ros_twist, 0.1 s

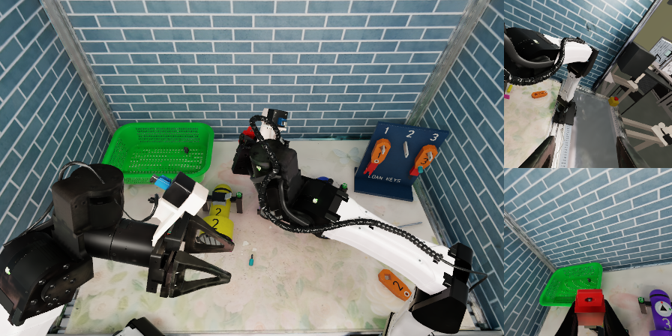R 352 51 417, 94 28 -17, 19 -90 -40, 23. L 53 85 483, -13 -97 -20, -89 2 45, 56. Camera -106 45 886, 63 0 -78, -1 -100 0

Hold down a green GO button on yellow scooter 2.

right_twist: {linear: {x: -0.059, y: -0.064, z: 0.094}, angular: {x: 0.25, y: -0.10, z: 0.25}}
right_gripper: {position: 0.000}
left_twist: {linear: {x: 0.004, y: -0.011, z: -0.020}, angular: {x: -0.01, y: -0.09, z: -0.08}}
left_gripper: {position: 0.056}
